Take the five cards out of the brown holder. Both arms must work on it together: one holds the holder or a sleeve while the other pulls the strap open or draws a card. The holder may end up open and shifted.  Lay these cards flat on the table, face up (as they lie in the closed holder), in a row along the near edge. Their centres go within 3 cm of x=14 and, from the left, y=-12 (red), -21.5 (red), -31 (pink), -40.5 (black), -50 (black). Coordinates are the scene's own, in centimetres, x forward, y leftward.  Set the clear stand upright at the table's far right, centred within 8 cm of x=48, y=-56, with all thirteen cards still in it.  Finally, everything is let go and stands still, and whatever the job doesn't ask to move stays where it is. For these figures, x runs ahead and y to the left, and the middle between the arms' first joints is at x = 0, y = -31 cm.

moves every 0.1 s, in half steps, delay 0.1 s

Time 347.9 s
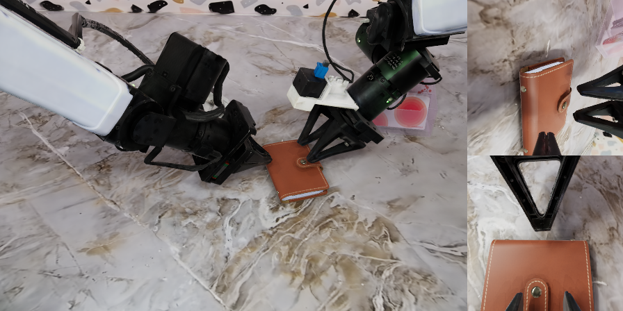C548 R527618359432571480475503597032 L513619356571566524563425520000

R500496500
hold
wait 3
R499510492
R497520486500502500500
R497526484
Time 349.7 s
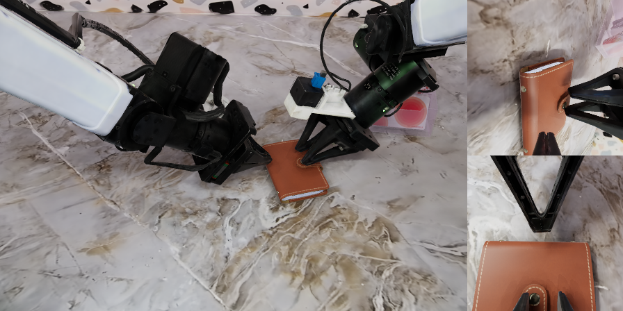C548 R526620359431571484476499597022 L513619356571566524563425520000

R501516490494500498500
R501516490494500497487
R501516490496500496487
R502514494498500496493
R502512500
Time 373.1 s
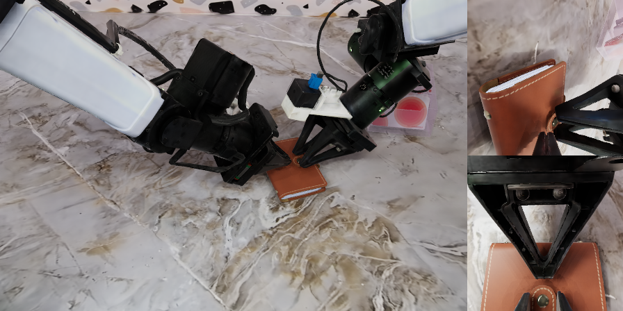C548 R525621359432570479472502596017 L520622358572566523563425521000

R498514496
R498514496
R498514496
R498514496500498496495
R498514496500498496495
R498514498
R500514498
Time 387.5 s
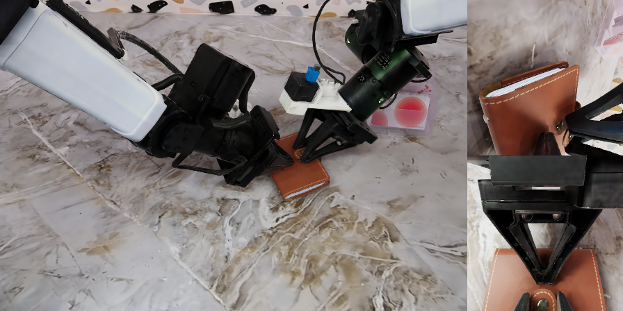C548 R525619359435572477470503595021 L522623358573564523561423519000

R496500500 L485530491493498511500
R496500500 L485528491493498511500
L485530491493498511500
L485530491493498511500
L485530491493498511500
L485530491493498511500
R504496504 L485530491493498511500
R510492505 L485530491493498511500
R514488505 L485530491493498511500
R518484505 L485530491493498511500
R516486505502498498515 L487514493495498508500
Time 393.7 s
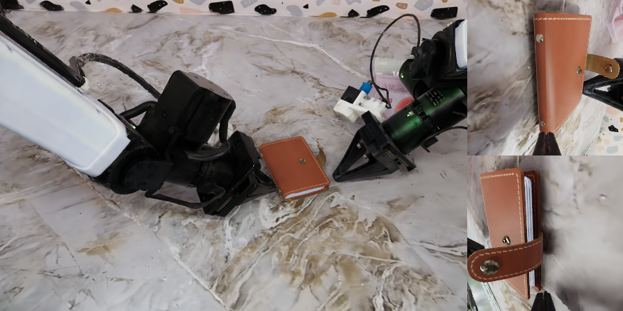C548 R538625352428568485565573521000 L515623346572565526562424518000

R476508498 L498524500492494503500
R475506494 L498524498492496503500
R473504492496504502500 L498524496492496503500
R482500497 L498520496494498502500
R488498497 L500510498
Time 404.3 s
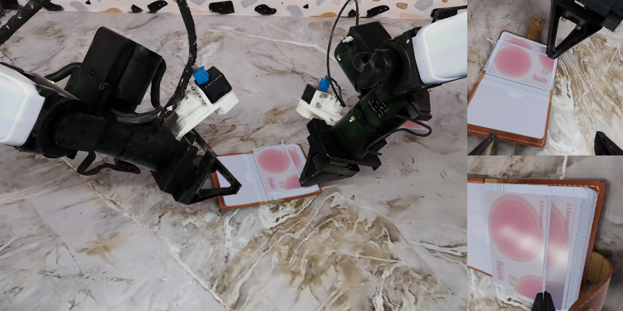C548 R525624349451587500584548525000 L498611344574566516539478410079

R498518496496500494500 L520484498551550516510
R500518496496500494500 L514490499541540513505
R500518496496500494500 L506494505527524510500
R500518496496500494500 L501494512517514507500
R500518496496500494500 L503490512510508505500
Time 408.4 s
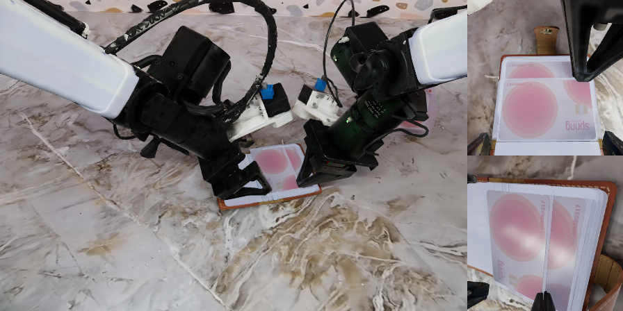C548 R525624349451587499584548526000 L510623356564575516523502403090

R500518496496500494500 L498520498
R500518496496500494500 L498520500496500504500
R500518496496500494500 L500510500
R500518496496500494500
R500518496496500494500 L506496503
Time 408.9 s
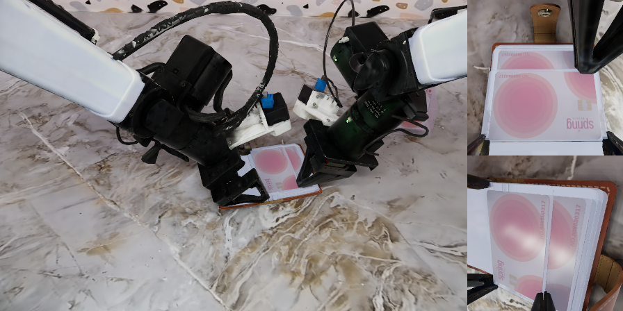C548 R525624349451587499584548526000 L509627355562577514523500403090

R500518496496500494500 L510496505
R500518496496500494500 L510494505
R500518496496500494500 L510494505
R500518496496500494500 L508494505500502498489
R500518496496500494500 L506494505500502498489
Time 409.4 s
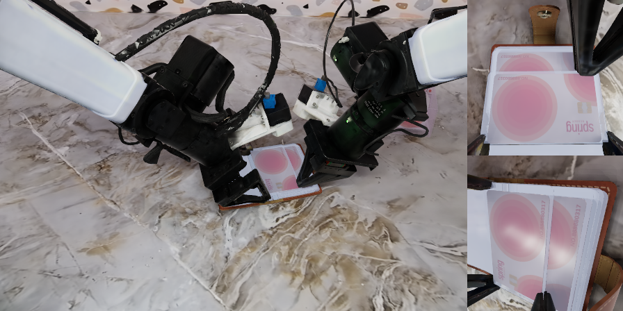C548 R525624349451587499584548526000 L510627355562577515523500403088

R500518496496500494500 L506494503500502498494
R500518496496500494500 L506494503500502498495
R500518496496500494500 L506494503502502498495
R500518496496500494500 L506494503502502498495
R500514498498500494500 L504490504502500496505
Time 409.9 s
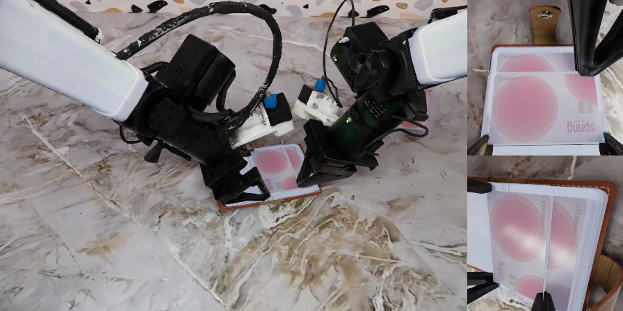C548 R525624349451587499584548526000 L510627355562577514523500403084

R500510498 L504484504
R500510498 L492482501
R500510498 L480482498502496496500
R500510498 L467480493502494496500
R500510498 L455476488502494496500
R502512498 L434470483502490498500
R504512498 L422466482504486498500
R502510498 L426454482507486493500
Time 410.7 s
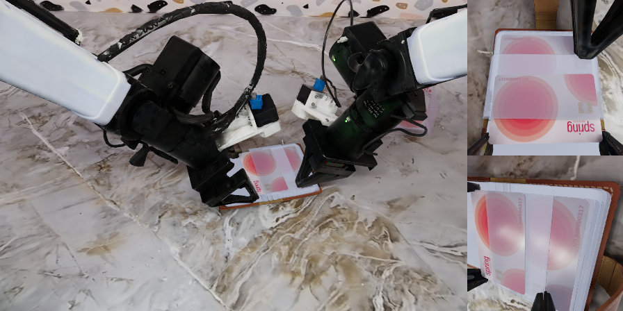C548 R524624349451587499584548526000 L504626354561577516526500403084

R502510498 L435444485509488491500
R502510498 L459452493509492491500
R502510498 L475472494505496494500
R502510498 L483498489
R502510498 L483508487
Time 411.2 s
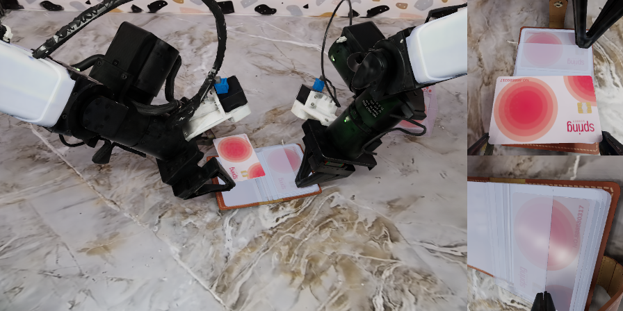C548 R524624349451587499584548526000 L496618353564573523531503405084

R504510498 L483504489
R504510498 L483504489
R502510498 L487500491
R502510498 L494494497
R504510498 L498492500
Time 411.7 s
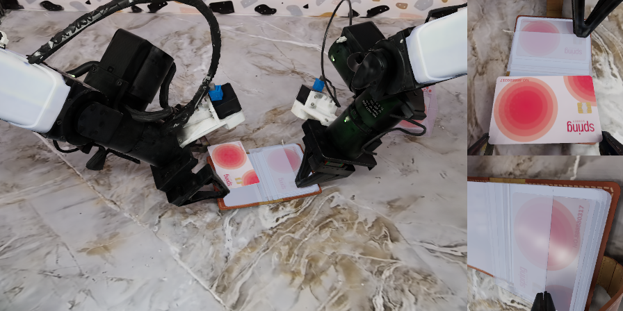C548 R524624349451587499584548526000 L494619352563574523531502405084

R504510498
R504510498
R502510498
R502510498
R502510498
R504510498
R504490500506502500500 L476494482
R504470502512502501500 L451486462
R514474505510512501500 L414490435500512502500
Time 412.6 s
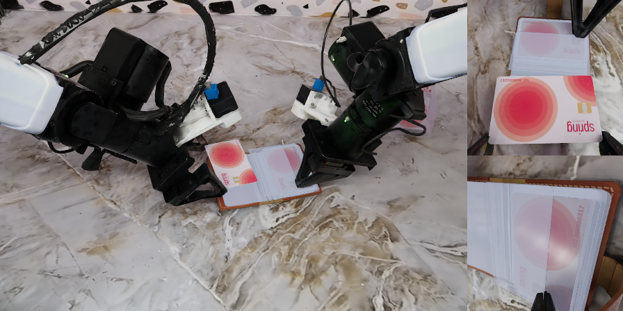C548 R524624349451587499584547526000 L492618350564574523532502405084

R525482510506522500500 L395498416498528504500
R517482511504520504500 L381516399495540506500
R511482511504514504500 L378526386491548507500
R511484511506508503500 L379528371489552507500
R513486511506506503500 L382526363488556505500
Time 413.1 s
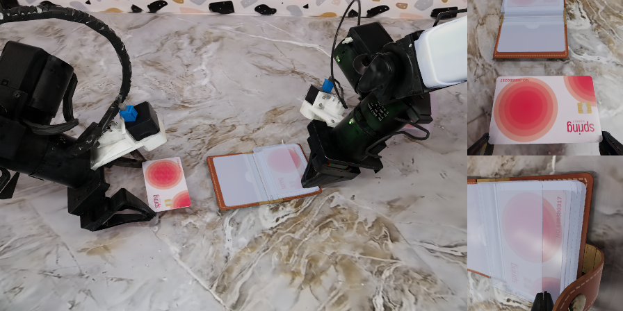C548 R526624349453588502587545520000 L468616339565573520523505403084

R515490511506506503500 L401526366488556503500
R517492511506504503500 L419526368486556501500
R515492509506504503500 L455538389486548497500
R513492507506502503500 L481550411485538493500
R510492505506502502500 L501550434485528493500
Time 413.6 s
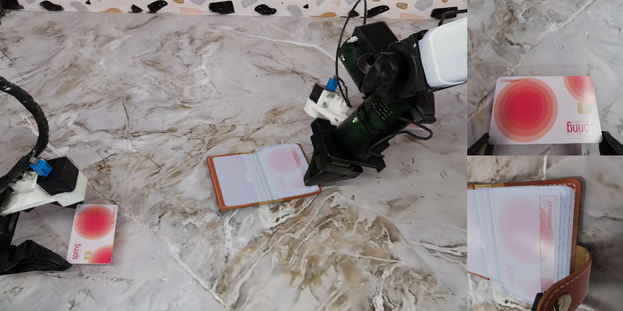C548 R528624350452588504587546519000 L448622324564577506503505400084

R510490505506502502500 L507540457489518493500
R510492505506502502500 L506522477494510495500
R510490505506502502500 L505510482494506497500
R508492503 L507502481492504495500
R504492502 L506502477490504497500
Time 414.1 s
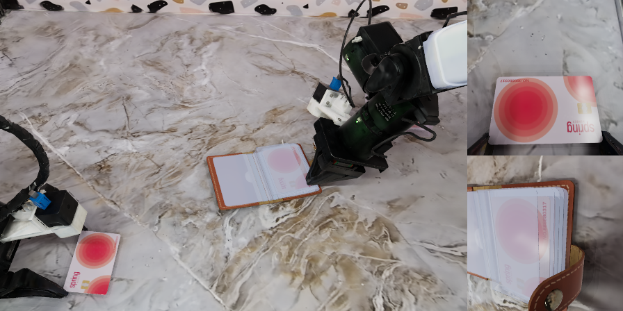C548 R529624350452588505587546518000 L448628319565576499494504400084

R500492502 L506502477490504497500
R498492502 L506502477490504497500
R496492500 L504502480490504497500
R494492500 L505502482492502497500
R494492498 L503502484492502499500
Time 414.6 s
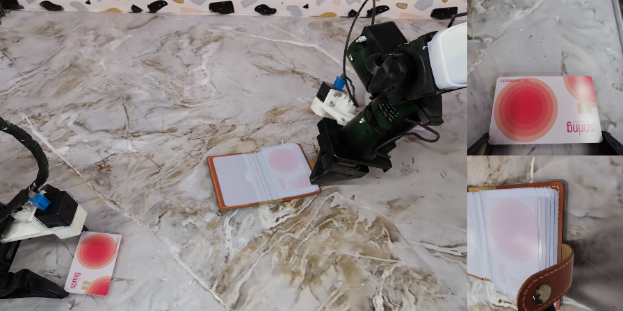C548 R530624350453588507587545518000 L449628319566575498493503400084

R494494498 L501502486494502500500
R494494498 L499502490
R494496498 L500502494
R494498498 L498500498
R494498498
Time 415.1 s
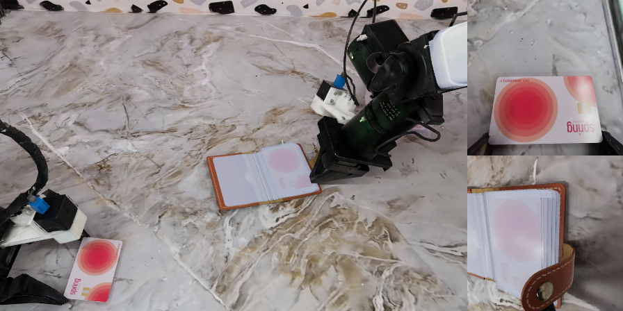C548 R530624350453588507587545519000 L449628317567574496493501400084

R496498498
R496498498
hold
hold
hold
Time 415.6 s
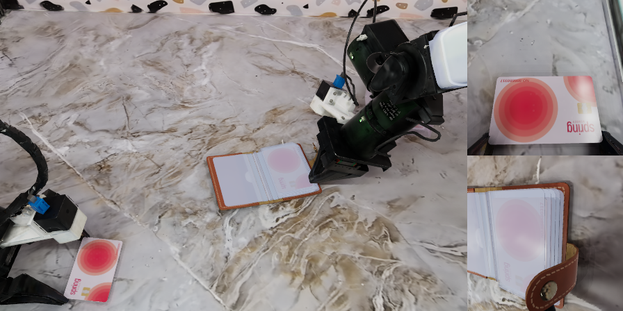C548 R529623350452587507587546519000 L449628317567574496493501400084

hold
R500504502 L498500500498498500514
R502510502496500498500 L498500502500498500505
R502516500494500498500
R502522500492500497500 L498502506
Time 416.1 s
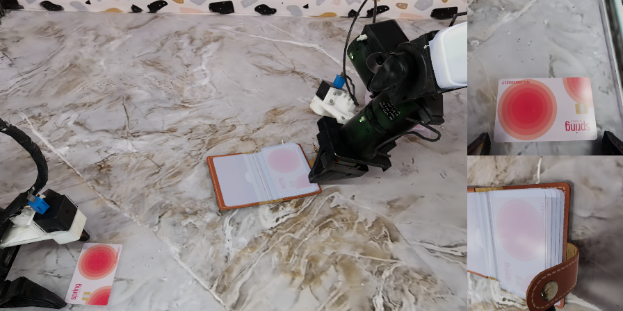C548 R529623350452587506587546519000 L449628316567574495492500400089

R500522500494500497500 L498502504
R500518502494500498500 L498502504
R502516504 L498502504
R502516504 L498502504
R502516504 L498502504
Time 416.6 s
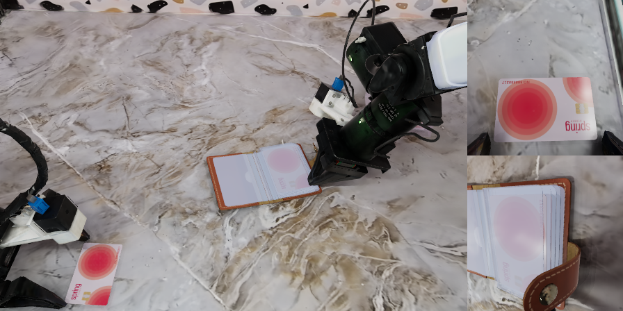C548 R529624350451587505586547518000 L449628316567574495492500400089

R504516504 L500502504
R504516504
R506516503
R508514503502502494500
R508514503502502494500
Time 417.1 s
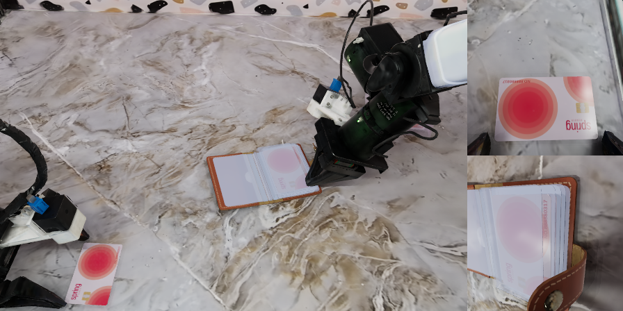C548 R528624350450587503585549517000 L449628317566575495493500400089

R510514503501502492500
R510514503501502492500
R510514503501502492500
R506490502510500495500
R502466500518498499500
R502468500516498497500
R502470500514500499500
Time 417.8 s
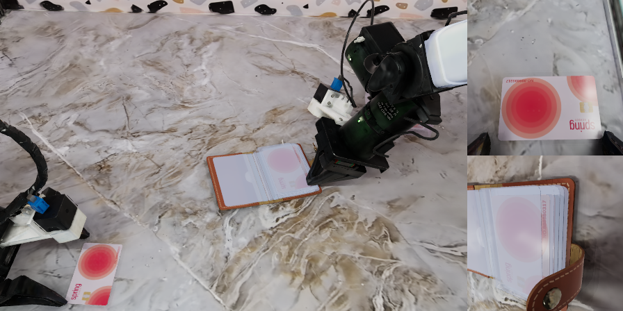C548 R529623350451587504586548518000 L449628317567575496493501400089

R500478502510500499500
R498484500508500499500
R496490500504500500500
R492496503500500498500
R492496503
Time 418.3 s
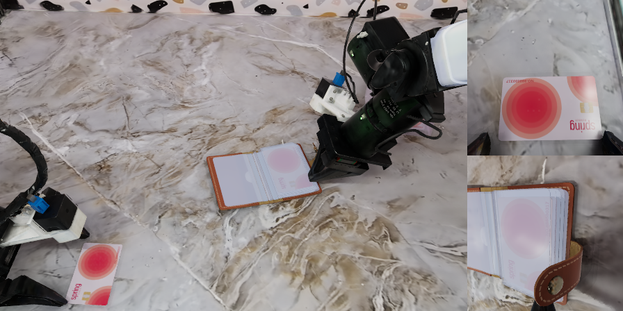C548 R529622350452587506586546519000 L449628317567574496493501400089

R494496504
R500498504
R502500506
R506504505
R509506507
R506504505
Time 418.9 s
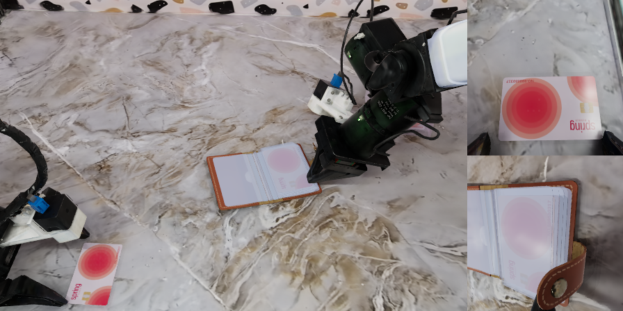C548 R529623350452588506587546520000 L449628317567574496493501400089

R506502505
R504500506
R502500506
R502500506
R502500506
R502498506
R500498504
R500498504
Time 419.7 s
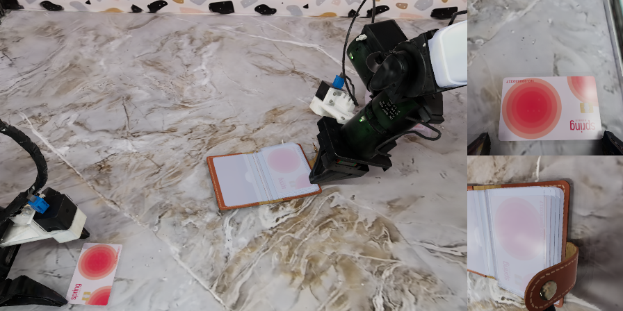C548 R529623350452588506587546519000 L449628317567574496493501400089

R498498502
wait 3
R500502500498502500500
R500508500
R500514500494502498500
R500520498492502499500
R500516498494502498500
R502514494494500498500
R501512492
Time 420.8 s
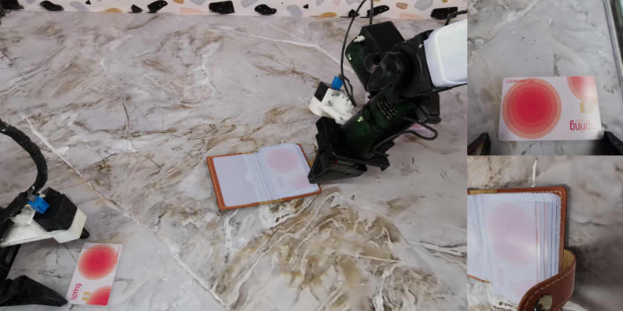C548 R529625351452588505587546519000 L449628317567574496493501400089

R501512492
R503512492
R503512492
R503512492
R503512494
R503510494
R505510494
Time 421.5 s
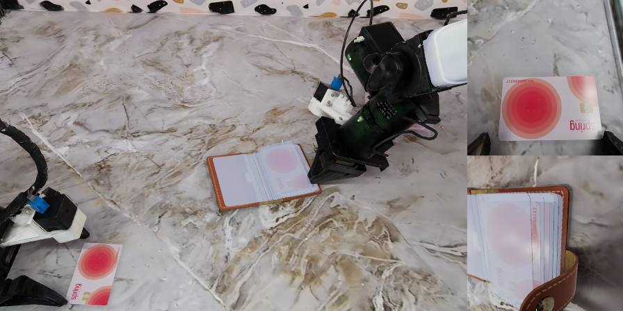C548 R529625351451587504586547519000 L449628317567574496493501400089

R505510494
R505510494
R505510494
R503512492 L502478500
R501514490496500496500 L506456502
R497516488496498494500 L529438514500496498500
R495518486496498494500 L553424530504492496500
R485518485496494494500 L588418549505486492500
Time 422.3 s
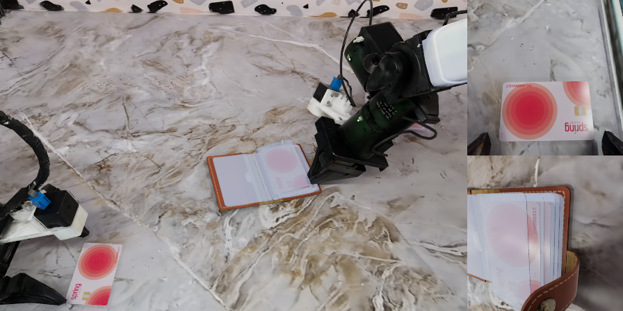C548 R529625351451587504586548518000 L451624317565576496492501400089

R472518482498490494500 L612416563503478486500
R464518479498486494500 L633424583507470481500
R462518479498486494500 L643430601510460477500
R478518482498492494500 L650440612514458477500
R491518485497496492500 L656440622518456474500
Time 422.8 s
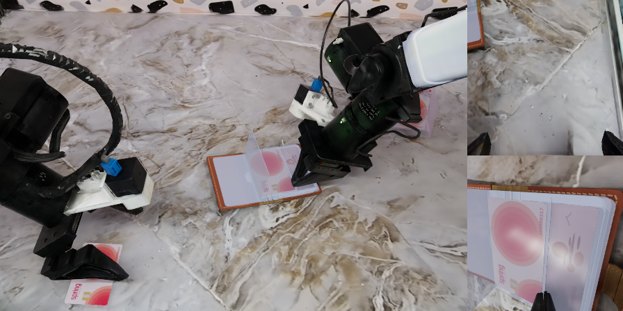C548 R523625350450587501584548525000 L471618321565576498498499400089

R497516486498498494500 L649436624524460474500
R499518486498498494500 L640428619528464472500
R499518486498498494500 L613426603528470472500
R499518486498498494500 L591428587526478474500
R499518486498498494500 L560432573522482476500
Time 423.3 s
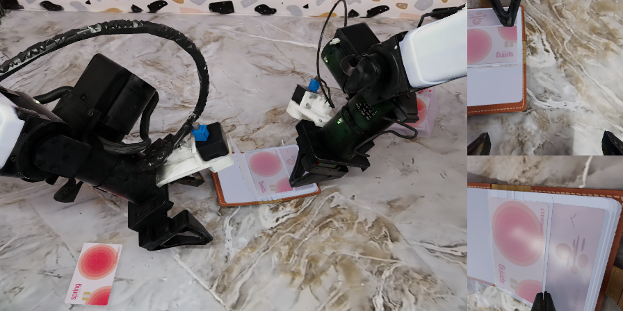C548 R522625350451587501584548525000 L492618334566574512516501401089

R499518486498498494500 L541438565520488480500
R499518486498498494500 L532440552520492480500
R499518486498498494500 L532440544521498482500
R499518486498498494500 L533440539521500482500
R499518486498498494500 L531442536519500482500
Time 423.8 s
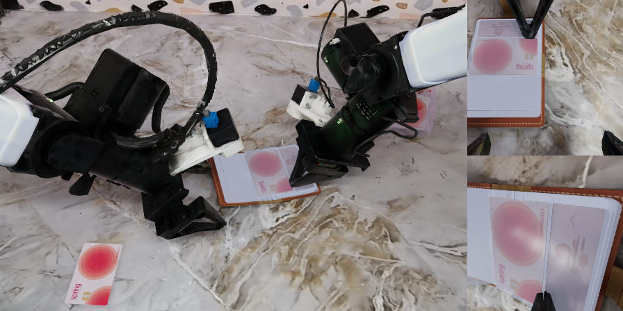C548 R522625350451587501584548525000 L494617338566573517523502403089

R499518486498498494500 L531442536519500482500
R499518486498498494500 L533442535519502482500
R499518486498498494500 L529446532517502485500
R499518486498498494500 L520460522513502487500
R499518486498498494500 L509478509507502493500
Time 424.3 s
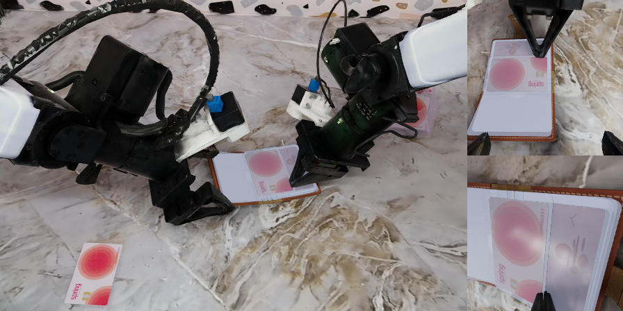C548 R522625350451587501584548525000 L497612342570568522524507403089

R499518486498498494500 L502490502
R499518486498498494500 L502494498
R499518486498498494500 L502494498
R499518486498498494500 L502496498
R499518486498498494500
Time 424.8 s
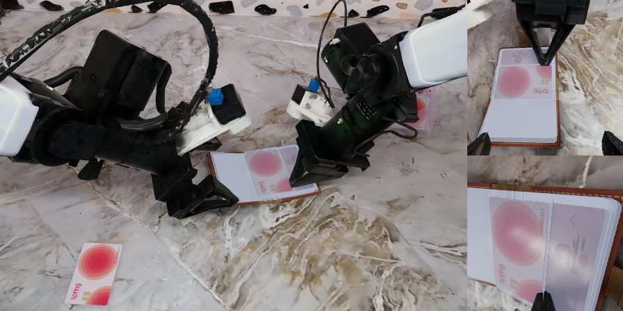C548 R522625350451587501584548525000 L498611343571567523524508403089

R499518486498498494500
R499518486498498494500
R499518486498498494500 L516520523496498504500
R499518486498498494500 L530542546491498507500
R499518486498498494500 L541562563487496511500
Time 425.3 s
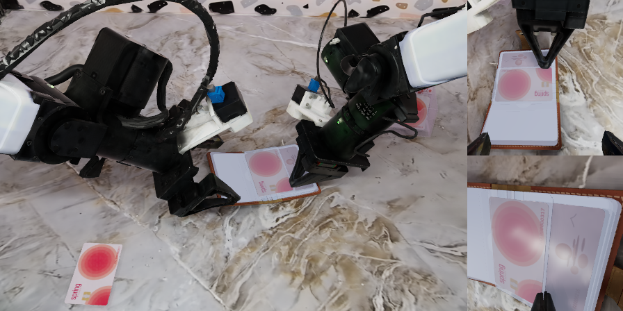C548 R522625350451587501584548525000 L500610345571566523523508403089

R499518486498498494500 L539576563483496513500
R499518486498498494500 L531568542485498513500
R499518486498498494500 L526562526489500511500
R499518486498498494500 L510548505491500509500
R499518486498498494500 L500538494491500509500
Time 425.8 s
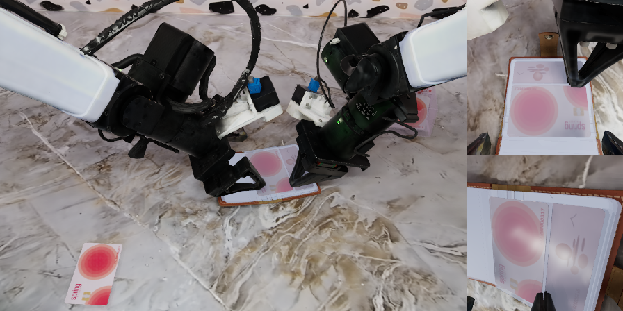C548 R522625350451587501584548525000 L508620356567571519524503403089

R499518486498498494500 L497528490493500507500
R499518486498498494500 L497524490495500506500
R499518486498498494500 L497524490495500506500
R499518486498498494500 L495526490495500506500
R499518486498498494500 L495524492495500506500
R499518486498498494500 L496518494494500504500
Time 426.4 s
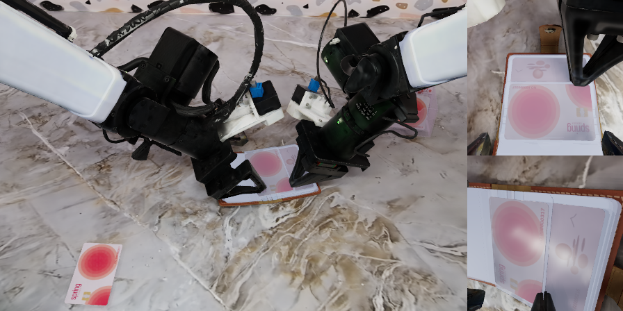C548 R522625350451587501584548525000 L508622356567572518524502403089

R499518486498498494500 L496512494
R499518486498498494500 L498504496
R499518486498498494500
R499518486498498494500
R499518486498498494500
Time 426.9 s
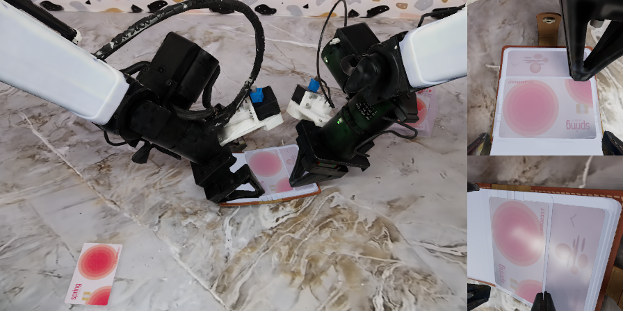C548 R522625350451587501584548525000 L507624355565574517524501403089

R499518486498498494500
R499518486498498494500
R499518486498498494500 L500506500
R499518486498498494500 L500512500498500502500
R499518486498498494500 L500518500
R499518486498498494500 L502520502496500504500
R499518486498498494500 L502512502
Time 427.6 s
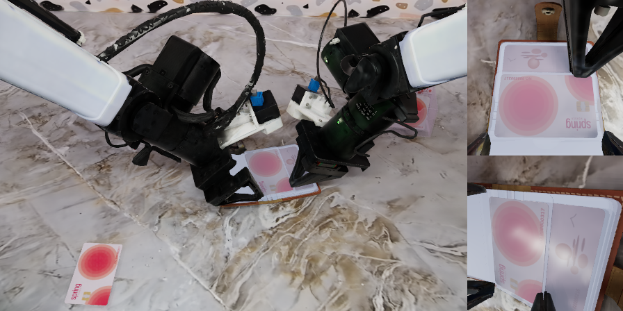C548 R522625350451587501584548525000 L507626355565575516524500403089

R499518486498498494500 L500510500
R499518486498498494500 L502508496
R499518486498498494500 L506508498
R497518486498498494500 L506508498
R499518486498498494500 L504508498
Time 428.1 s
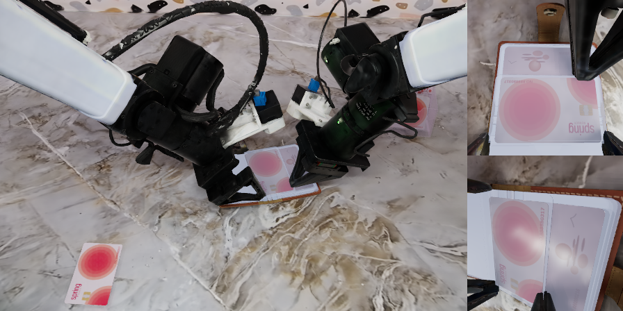C548 R522625350451587501584548525000 L508626356564575515524499403089

R499518486498498494500 L504508498500500500490
R499518486496498494500 L502506500500500500490
R497518486498498494500 L500506500500500500494
R497518486498498494500 L500506500
R499518486498498494500 L500506500
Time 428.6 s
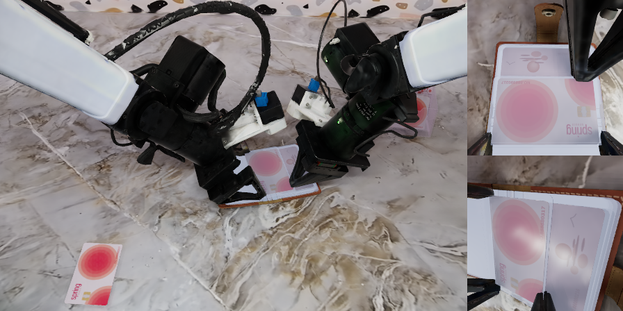C548 R522625350451587501584548525000 L508626355564575515524499403084

R499518486498498494500 L500506500
R499516490498498494500 L500500500502500498506
R502514494 L500492500
R504512496498500496500 L488492497502498498500
R506510500500502496500 L475490494502496498500
R504510500 L461488489502494498500
R504510498 L451484484500492500500
R506512498 L432480479500490502500
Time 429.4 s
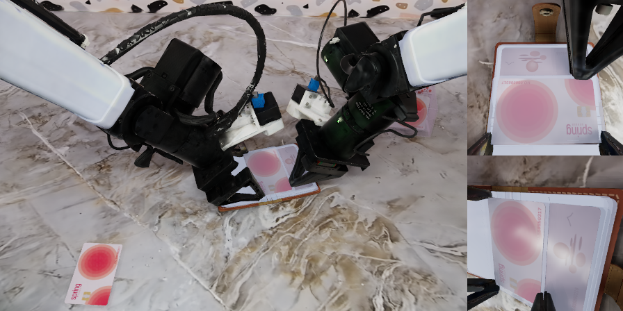C548 R522625350450587500584548525000 L507626355565574516525499403084

R506512496500502494500 L420474480502486502500
R508512495500502494500 L418462481504486498500
R507510493498502494500 L427450486508486495500
R507510493498502494500 L455454494509492493500
R507510493498502494500 L478464498508496495500
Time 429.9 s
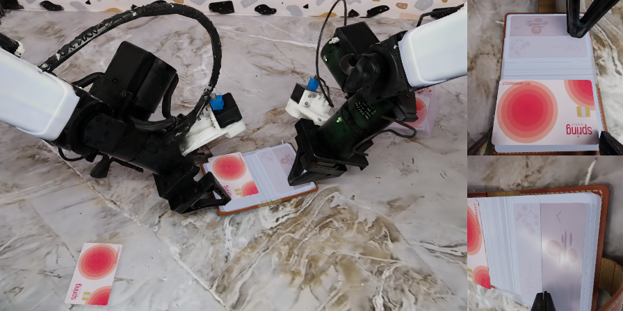C548 R522625350450586501584548525000 L494622351564574522532500405084

R507510493 L486486497
R507510493 L488494495
R507510493 L488494495
R507510493 L488494495
R507510493 L488492497
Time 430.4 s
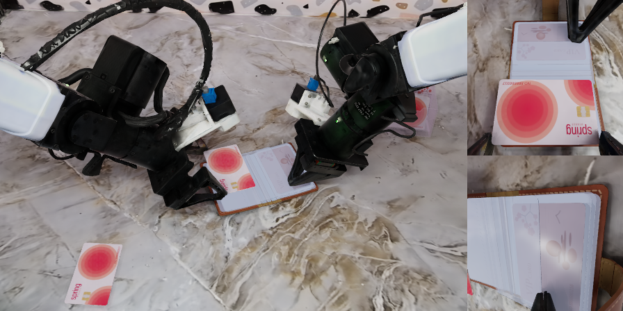C548 R522625350450587501584548525000 L493620351565573524533501406084

R507510493 L492490499
R507510493 L496494500
R507510493
R507508493
R507510493
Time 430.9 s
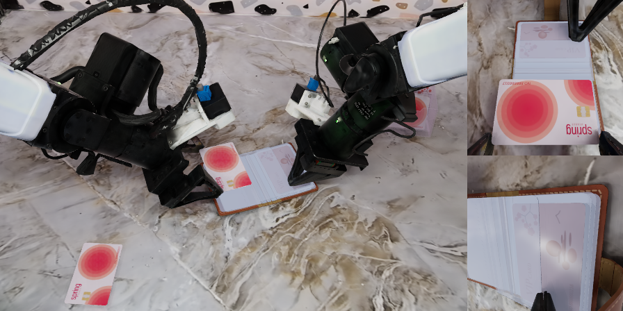C548 R522625350450587501584548525000 L492619351565572525533502406084

R507510493
R507510493
R506490498504500498500 L488494473
R504470500512500501500 L472488448
R522474504508498499500 L453488412500518500500
R541480507502496498500 L445492392498536502500
R533482507 L440504374496550504500
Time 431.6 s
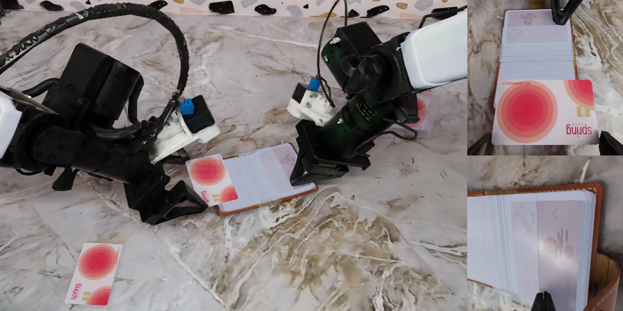C548 R523625350452587503585546526000 L486617342565572523530503405084

R524480504 L434514361493558507500
R510484503500494502500 L441522366491558507500
R506486503500494504500 L450526380489554507500
R508488505 L467544410488540505500
R512490505 L481556435490526503500
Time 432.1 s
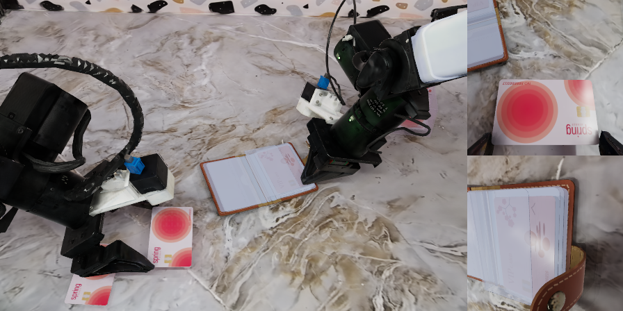C548 R527625351453588502585545527000 L474619322566575504502504400084

R510490505 L491554461492514501500
R508490505 L503540484496508496500
R506490503 L510516499500506494500
R506490503 L512502505501504492500
R506490503 L508502501
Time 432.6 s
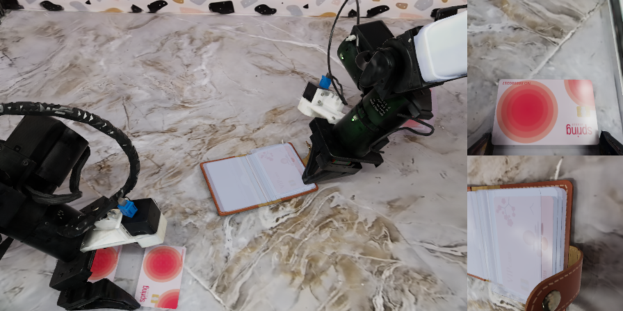C548 R527625351451587501584546528000 L471628315565576496494500400084

R508490505 L506502498
R506490503 L506502496
R502492502 L503502494
R496492502 L503502494
R492490503 L502502494
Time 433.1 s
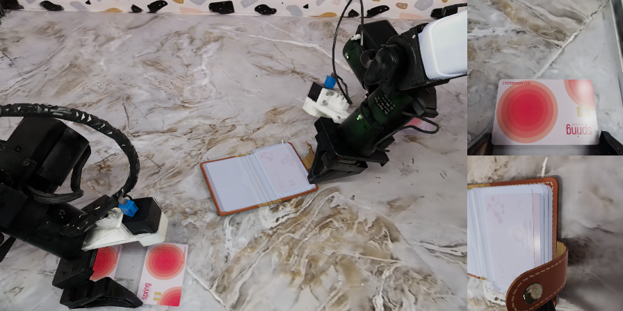C548 R529625351453588501585545527000 L472628316566575497494501400084

R490488503 L502500496
R490488505
R490488505
R490490505
R490490503
